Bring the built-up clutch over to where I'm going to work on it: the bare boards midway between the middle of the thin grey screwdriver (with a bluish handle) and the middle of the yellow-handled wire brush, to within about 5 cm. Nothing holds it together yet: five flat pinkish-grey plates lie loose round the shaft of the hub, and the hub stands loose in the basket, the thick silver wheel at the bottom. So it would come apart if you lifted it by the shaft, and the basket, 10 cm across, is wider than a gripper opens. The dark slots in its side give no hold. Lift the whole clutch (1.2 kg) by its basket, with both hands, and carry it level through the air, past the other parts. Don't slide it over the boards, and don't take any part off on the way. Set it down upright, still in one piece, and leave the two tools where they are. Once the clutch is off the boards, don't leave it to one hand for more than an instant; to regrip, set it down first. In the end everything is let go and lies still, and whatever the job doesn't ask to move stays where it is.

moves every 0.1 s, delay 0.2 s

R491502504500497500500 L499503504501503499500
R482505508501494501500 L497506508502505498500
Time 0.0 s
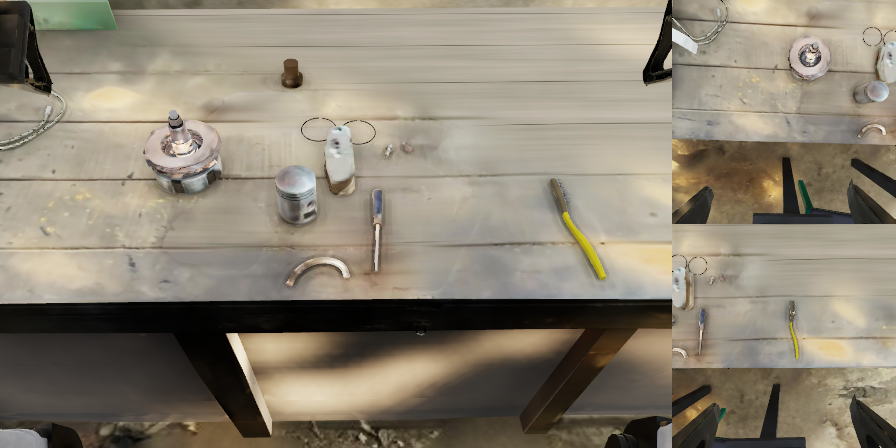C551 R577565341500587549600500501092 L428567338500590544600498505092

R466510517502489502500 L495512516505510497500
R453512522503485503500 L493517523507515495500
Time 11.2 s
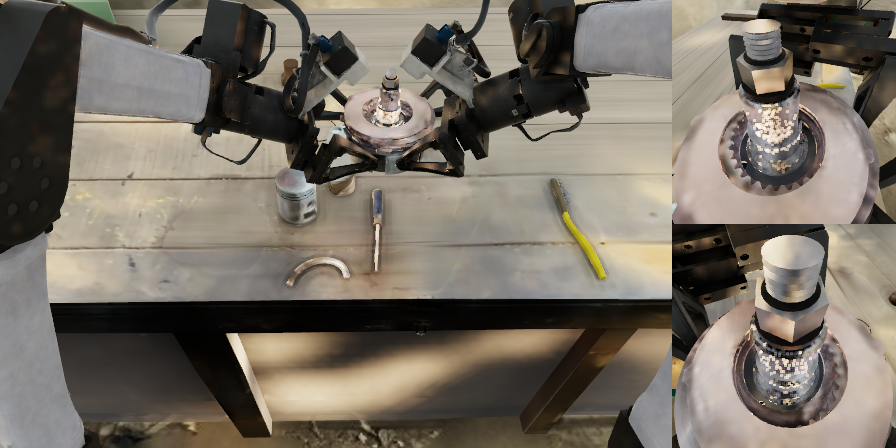C551 R523610371419557515521503598092 L513610370589542516518499402089

R526499475507494518500 L583479470506509489500
R520506481508495518500 L578479475508508488500
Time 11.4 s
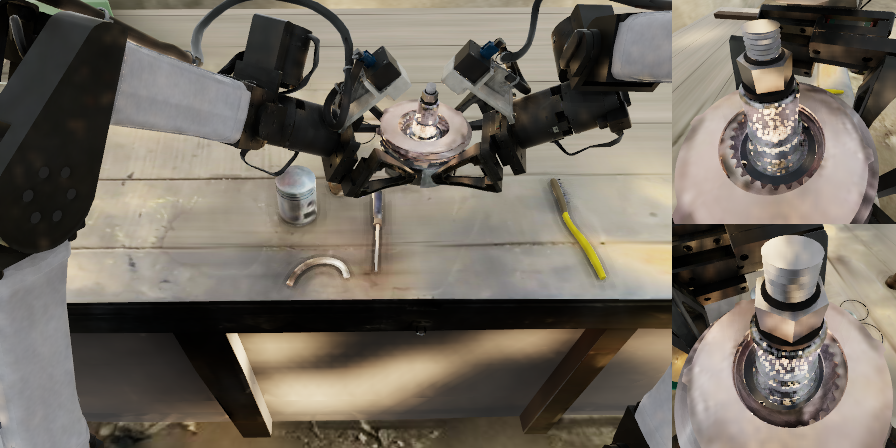C551 R534613367419556516522504598092 L524613367589543515517499401089

R510510486509495518500 L568481479508508488500
R503511489509496517500 L561480481508508488500
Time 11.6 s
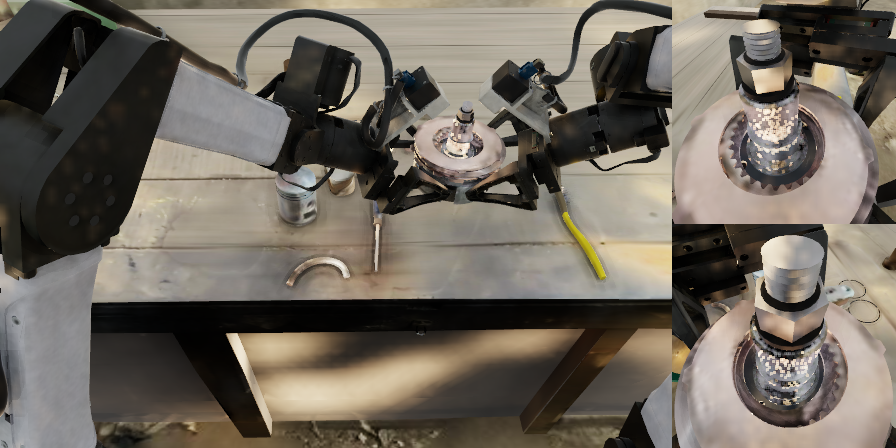C551 R544618365419556517523504597092 L533618364589542514516499401089

R494507493509496517500 L553475485508508488500
R488504495509496516500 L547471487509508487500
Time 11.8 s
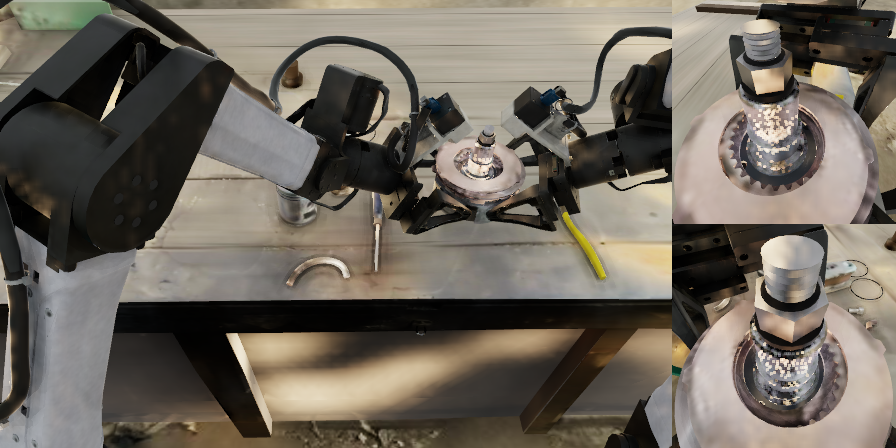C551 R551625363419556517523504597092 L540625363589543514516499401089

R482498497509496516500 L541466490509508487500
R479495497508496516500 L539463490509508486500
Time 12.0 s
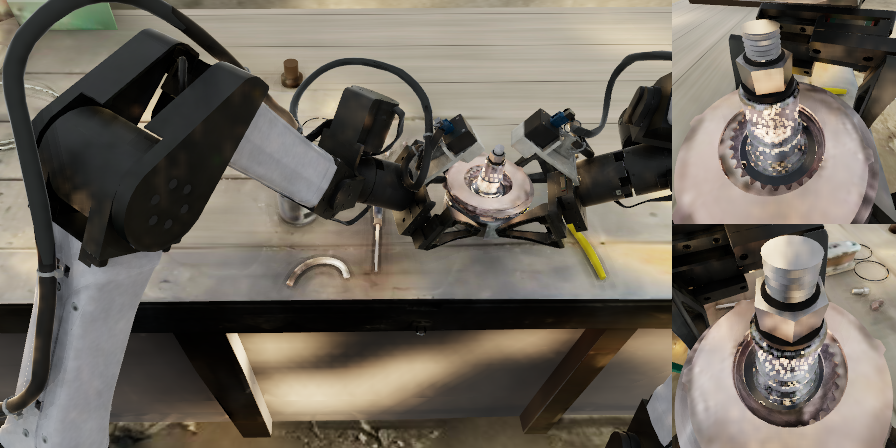C551 R554631362419556517523504597092 L543631362589544514516499401089

R476491497508497516500 L537458490508508486500
R475488497508497516500 L535456491508508486500
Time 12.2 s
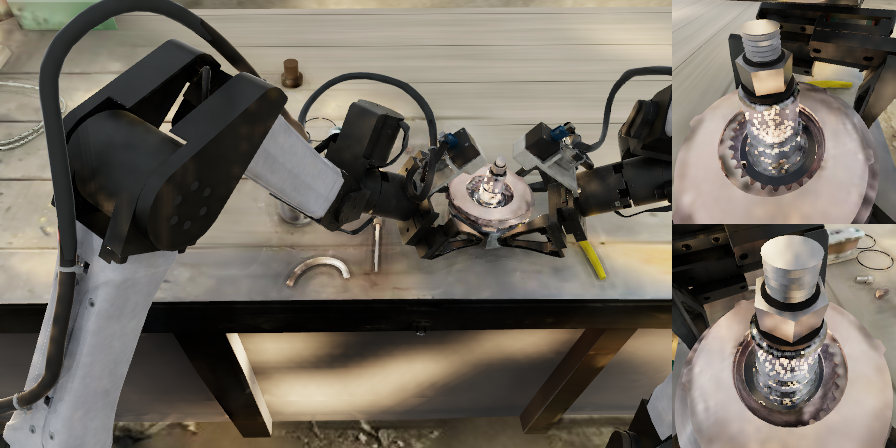C551 R556635362419556517522504597092 L545635361589544514516499401089

R476487495506497514500 L531458491506507488500
R477489493504496512500 L527463492504506490500
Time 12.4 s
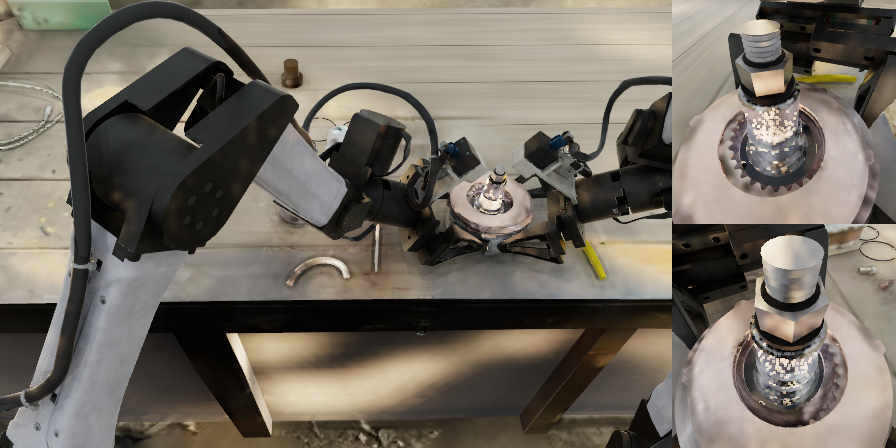C551 R556638362419556517522502597092 L545638361589544515516500401089

R481496490501496509500 L522475492502504493500
R484503488500496506500 L517487493499502496500
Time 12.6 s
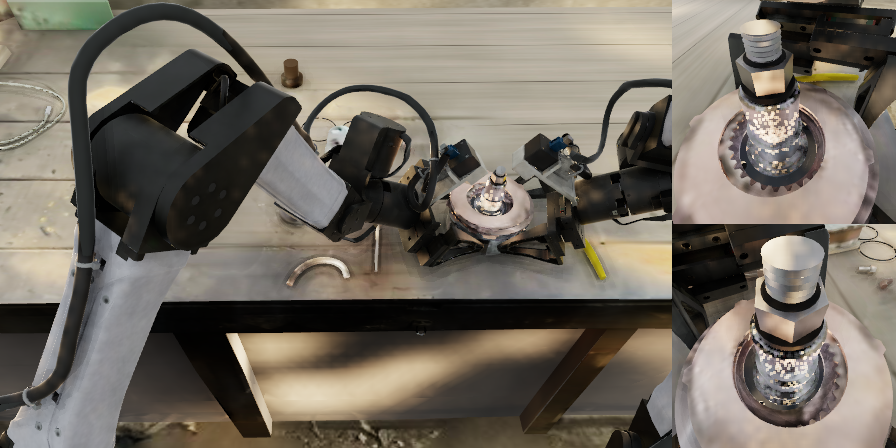C551 R556638362419556518522501597092 L545638362589544515516501401089

R484503488500496506500 L518486493499502495500
R484502488499496505500 L518485493500502495504
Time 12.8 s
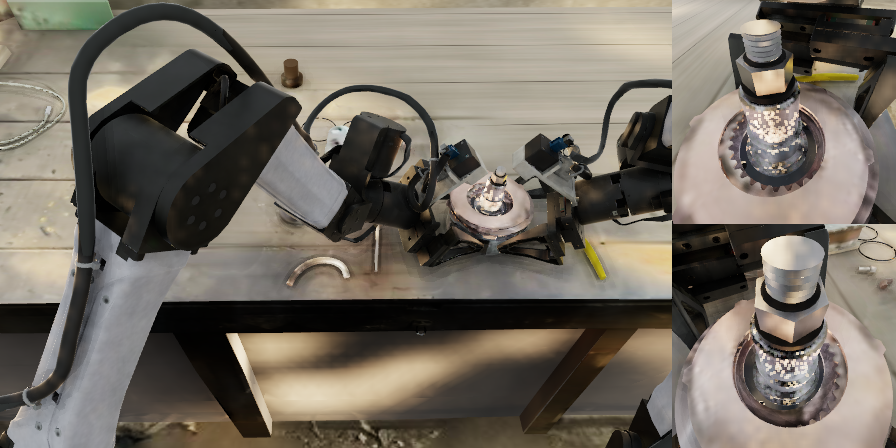C551 R556638362419556518522501597092 L545638362589544515516501401089

R484502488499496505500 L518485493499502495500
R484502488500496505500 L518485492499502495500
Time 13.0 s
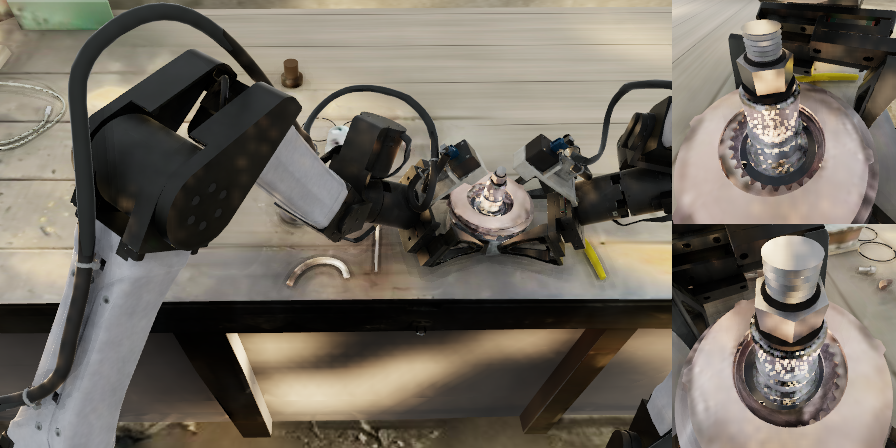C551 R556638362419556518522501597092 L545638362589544515516501401089

R484502488500496505500 L518485492500502495500
R484502488499496505500 L518485493499502495500
R483502488499496505500 L518485492499502495500
R484502488499496505500 L518485492499502495500
R490501491499498504500 L512487497501501496500
R497499495499501502500 L506489502502499498500
R501497497500501500514 L502483506503498498514
R505495498500501499500 L499477509505497498500
R509491499501501496500 L492479508504496500500
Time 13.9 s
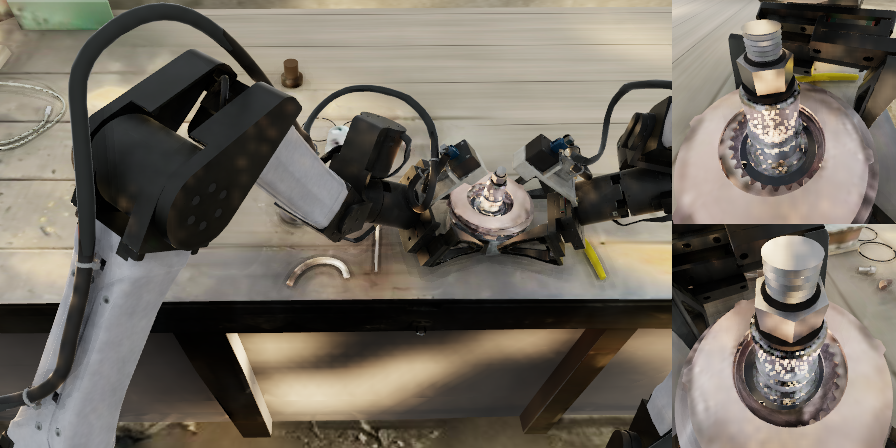C551 R556638362419556518522501597092 L545638362589544515516501401089

R514487502502501494500 L484482508502495503500
R521484499501502491500 L477476506502495506500
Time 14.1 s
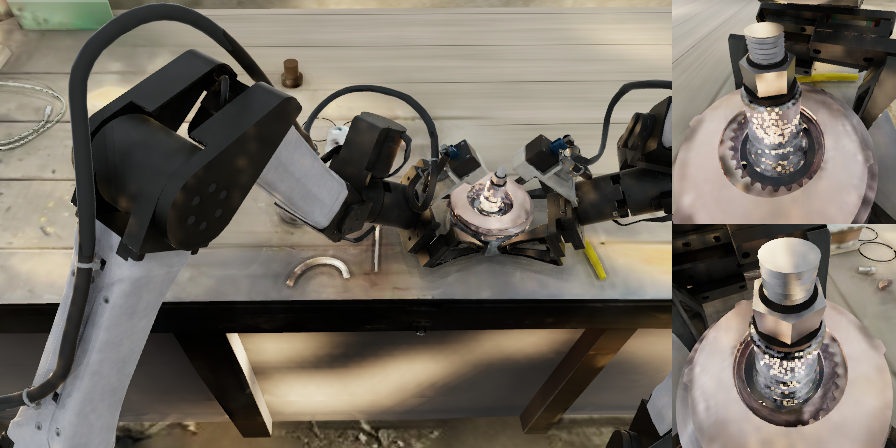C551 R556638362419556518522501598092 L545638362588544515516501401091

R528482497501502489500 L472471506504495507500
R538474495502505489500 L464463506505492505500
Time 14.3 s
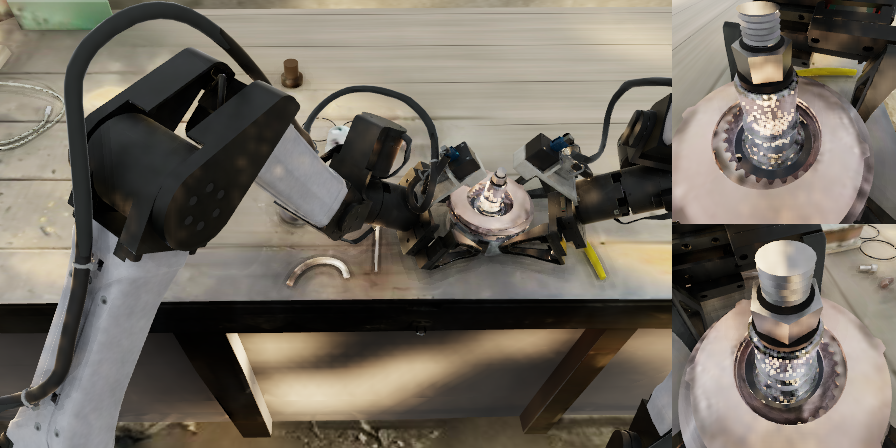C551 R557638362420557517522502598092 L544639360587547513516498401091

R545469495503507490500 L458460507504489503500
R544462495502510491500 L457457506502485503500
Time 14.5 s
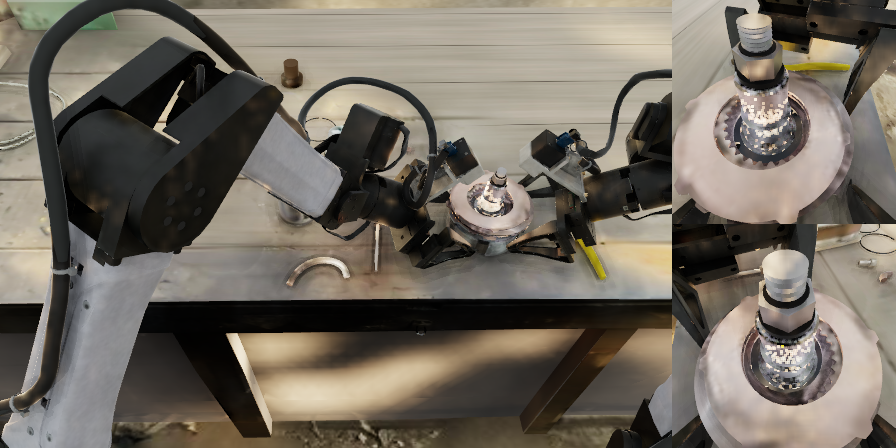C551 R560636361421560516523504597092 L541636359585551513516497401091

R540458495502511492500 L458455506501483503500
R533453495500514491500 L467447506501480503500
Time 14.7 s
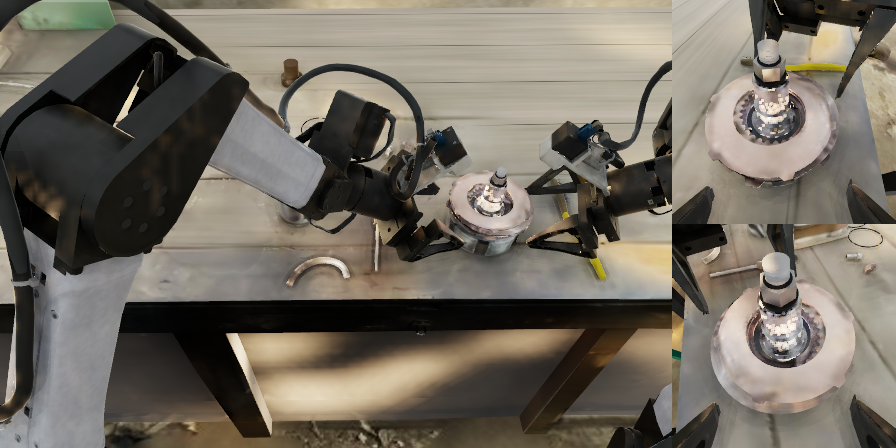C551 R566632360424562519527504596092 L536631358583553515519498402091

R528451495499517491500 L475440507500477503500
R522456495498518492500 L479448508500477503500
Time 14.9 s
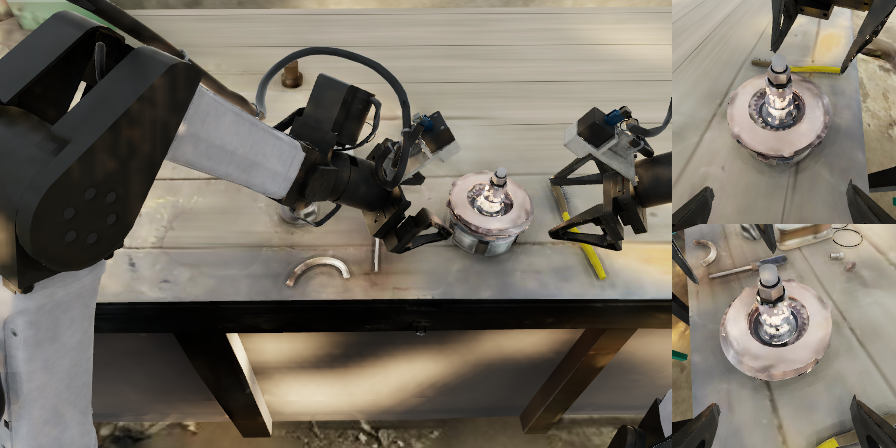C551 R571626359426564523532503595092 L531625358581555519525497403091

R517464495496518494500 L483457510500478503500
R513478495496513496500 L489471509500483502500
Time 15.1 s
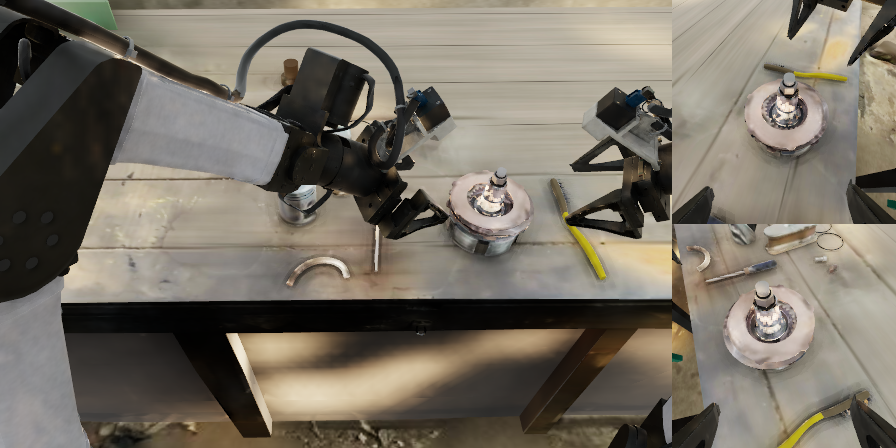C551 R575619359431566529539501592092 L527617357578557525533497406091

R510489495496509497500 L493478510502488500500
R509494495497506498500 L494479510504491499500
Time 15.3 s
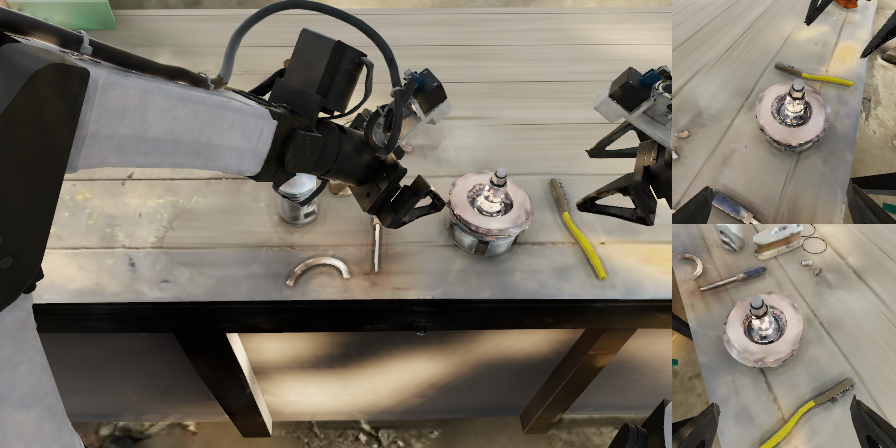C551 R576614359434568533545500589092 L525613357574560530540495409091

R508494495498505498500 L495479509504493498500
R508494496499504497500 L496479508505494498500
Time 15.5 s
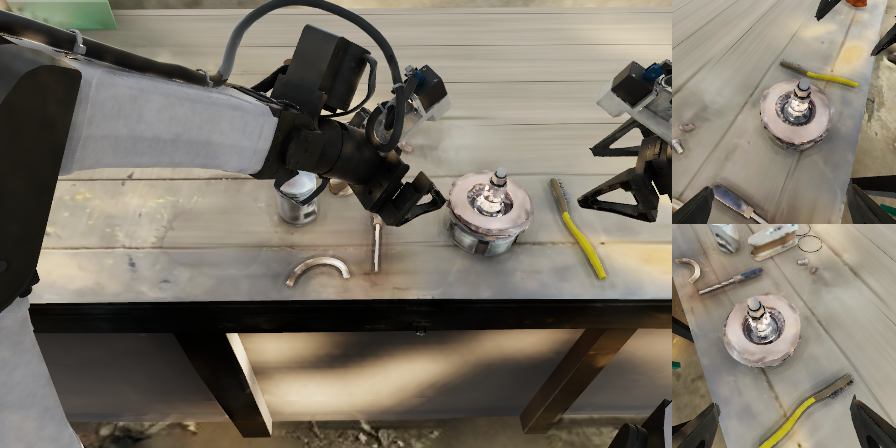C551 R576613359435568533547502588092 L525613358573561531543495410091

R508494496499504497500 L496479508505494498500
R508494496500504497500 L496479508505494498500
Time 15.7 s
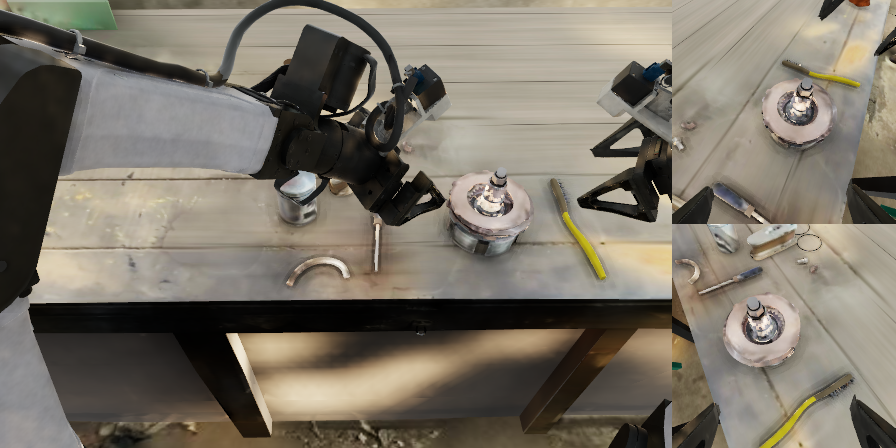C551 R576613359435568533548503588092 L525613358572561532544495411091

R508493496500504497500 L496479507505494498500
R507493496500504498500 L496479507505495498500
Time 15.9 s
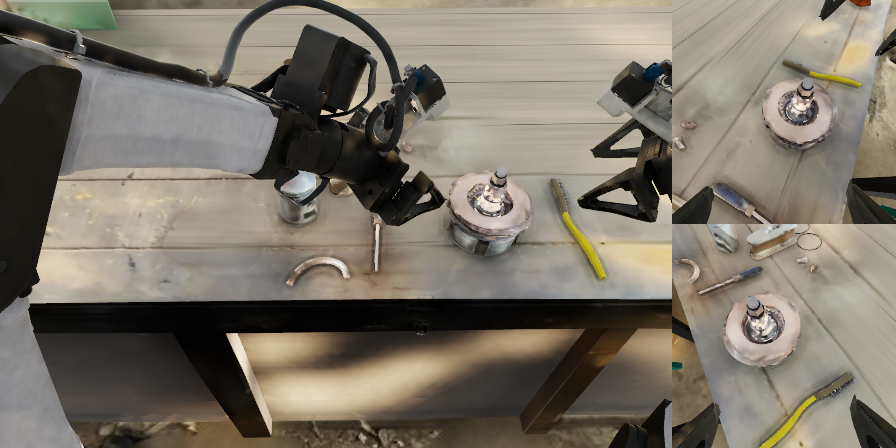C551 R577613359435569533548503588092 L525613358572562532545495411091

R507493495500503498500 L497479507505495498500
R507493495500503497500 L497479506505495498500
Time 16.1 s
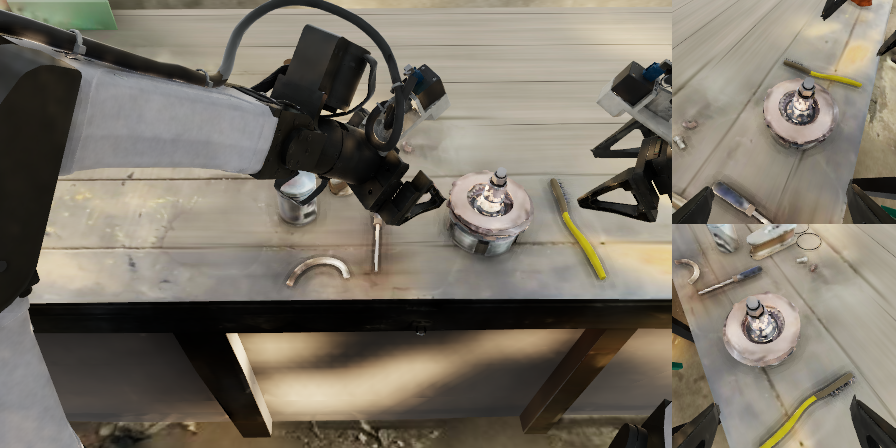C551 R577613359435569533548503588092 L525613358572562533545495411091

R507493496500503497500 L497478506505495498500
R507493496500503497500 L497478506505495498500
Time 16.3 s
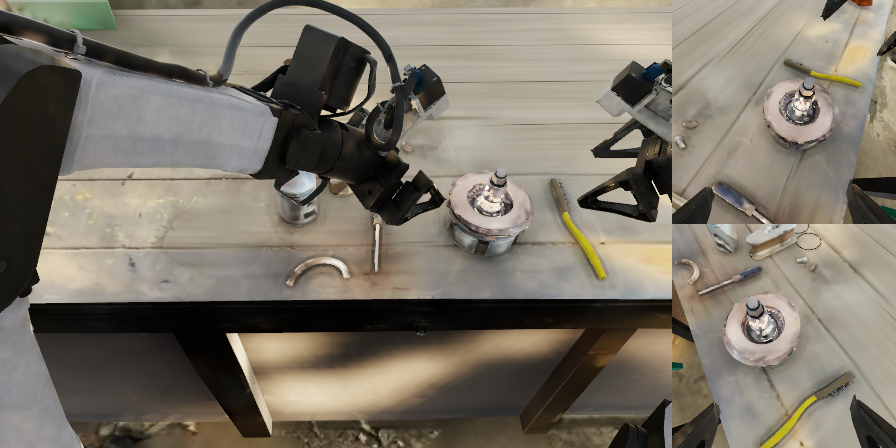C551 R577613359435569533548503587092 L525613358572562533545495411091

R508493496500503497500 L497478507505495497500
R507493496500503497500 L497478507505495497500
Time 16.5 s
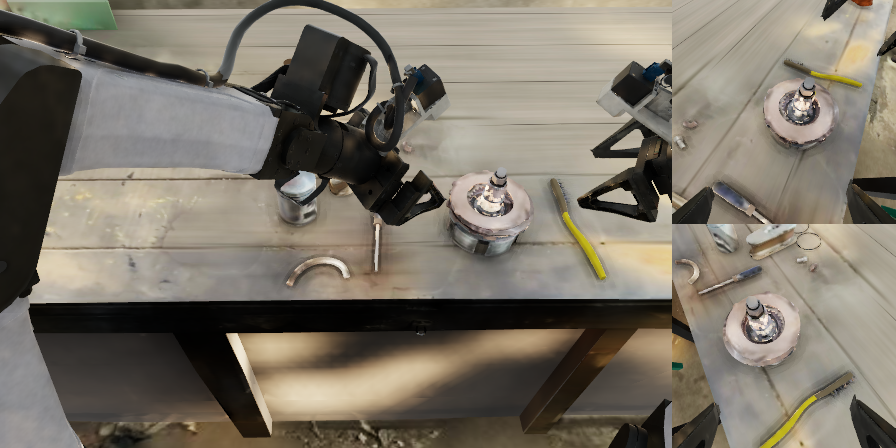C551 R577613359435569533548503587092 L525613358572562533545495411091

R507493496500503497500 L496479506505495498500
R508493496501503497500 L496479506505495498500
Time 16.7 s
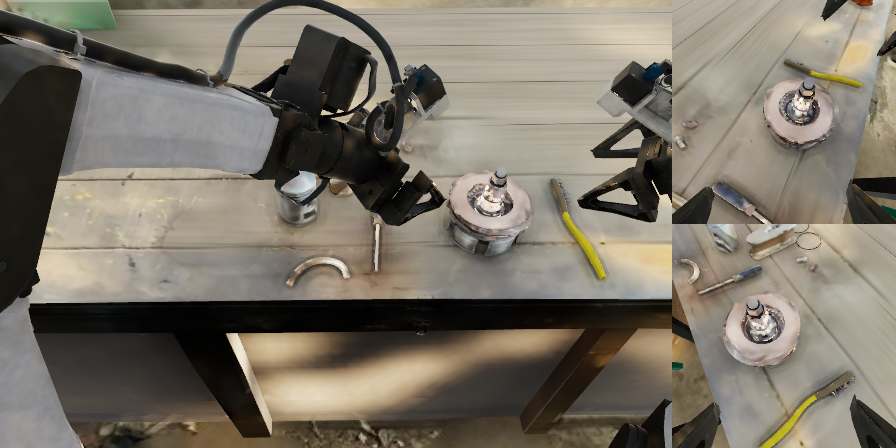C551 R577613359435569533548503587092 L525613358572562533545495411091

R507493496501503497500 L497478507505495498500
R507493496500503497500 L497478506505495498500
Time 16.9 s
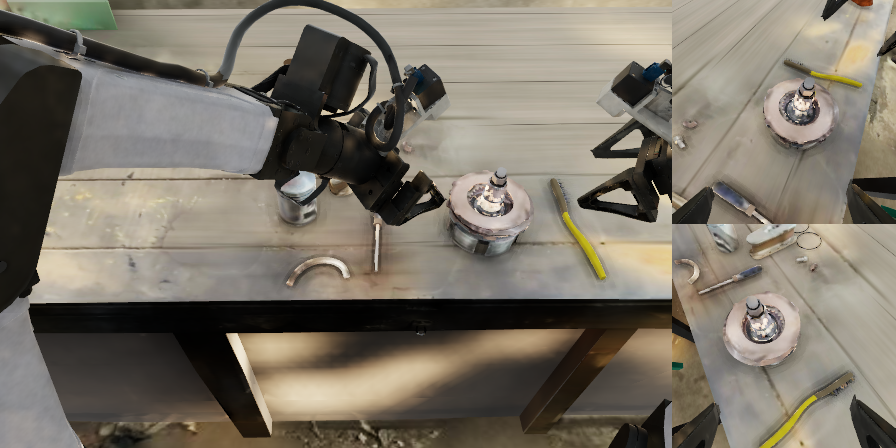C551 R577613359435569533548503587092 L525613358572562533545495411091

R507493496500503498500 L496478507505495498500
R507493496501503497500 L497478507505495497500
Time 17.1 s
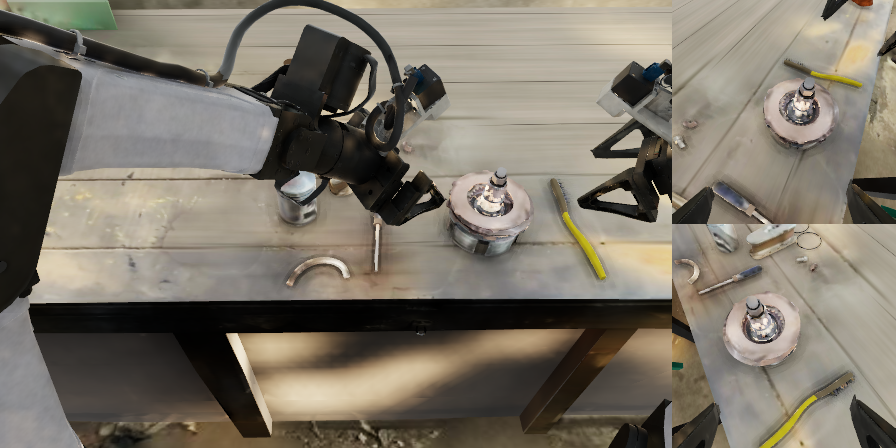C551 R577613359435569533548503587092 L525613358572562533545495411091

R507493496501503497500 L497478507505495497500
R507493496500503497500 L497478506505495498500
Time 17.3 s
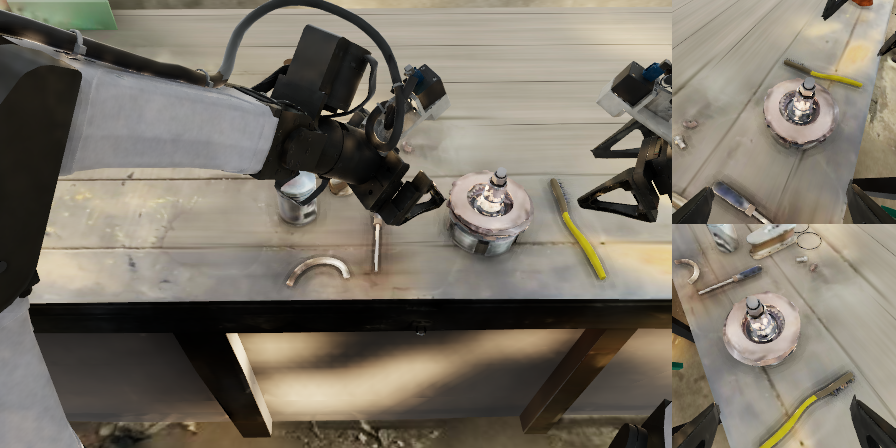C551 R577613359436569533548503587092 L525613358572562533545495411091

R507493496500503498500 L497479506505495498500
R507493496501503497500 L497478506505496498500
R507493496501503497500 L496478507505496498500
R507493496500503498500 L496478507505495497500
R507493496500503498500 L497478507505495497500
R507493496501503497500 L497478507505495497500
R507493496501503497500 L497478507505496497500
R507493496500503497500 L496478507505496498500
R507493496500503498500 L497478507505496497500
R507493496501503497500 L497478507505496497500
R507493496501503497500 L497478507505495497500
R507493496501503497500 L497478507505495497500
done
